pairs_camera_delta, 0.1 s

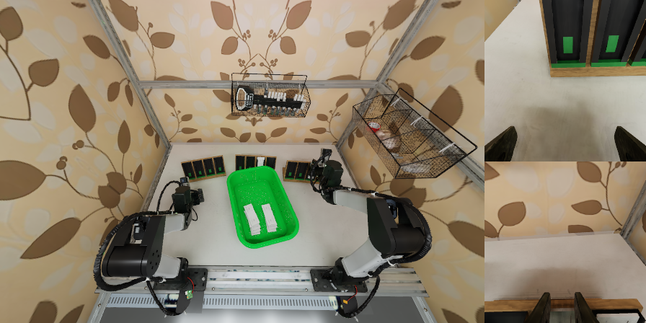R 381 0 835, 11 -54 83, 99 8 -8, 24. L -270 159 840, -18 -26 95, 98 -16 14, 94. Camera 792, -1 -63 -77

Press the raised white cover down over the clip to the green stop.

R: position x=-2 y=+16 z=+12 rotation rx=-0.9 ry=-0.2 rz=-0.5 grip=-1 | L: position x=+0 y=+0 z=+0
